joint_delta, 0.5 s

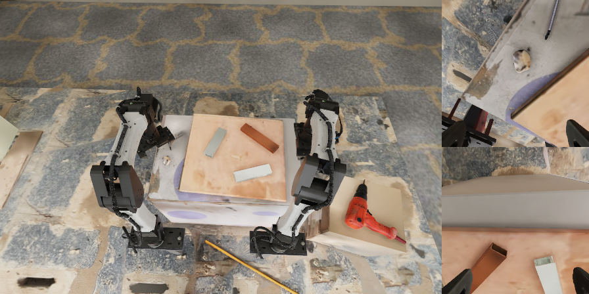R joints -14 105 96 -80 -1 77, 335 -312 140, 2 2 -100, -100 3 -2, 94. L joints 2 97 87 -81 0 -36, 301 238 148, -1 0 -100, 61 -80 0, 93. Camera -116 -33 943, 48 3 -88, 4 -100 -1

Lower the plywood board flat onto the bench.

R505493501493512496500 L500500500500500500501
